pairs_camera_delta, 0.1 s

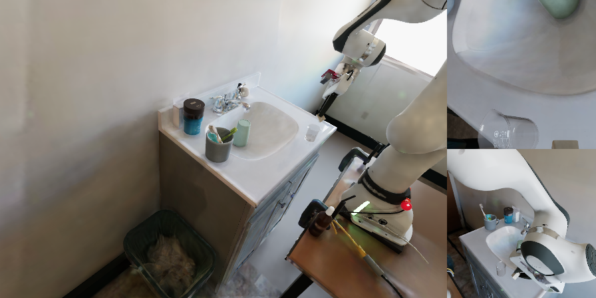R 401 -144 999, -51 86 10, 13 -4 99, 18. Camera 579, 15 -73 -66

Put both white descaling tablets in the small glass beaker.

position x=+10 y=-7 z=-23 rotation rx=+7.8 ry=-13.3 rz=-0.8 grip=-14
